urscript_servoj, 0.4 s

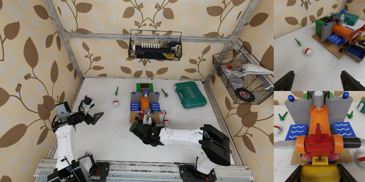R joints 69 97 58 -18 53 52, 267 -4 125, 86 1 -51, -1 -100 -3, 60. L joints 28 57 44 -37 58 47, 273 289 215, 70 -59 -41, -65 -76 -1, 85. Camera -128 51 879, 64 1 -77, 3 -100 1
servoj([1.1979, 1.6972, 1.0198, -0.3079, 0.9289, 0.9091]) # right
rq_move(93) # right
servoj([0.4850, 1.0025, 0.7644, -0.6468, 1.0191, 0.8129]) # left
rq_move(23) # left

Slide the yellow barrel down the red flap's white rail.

servoj([1.1902, 1.7317, 0.9881, -0.2766, 0.8813, 0.9064]) # right
rq_move(205) # right
rq_move(22) # left
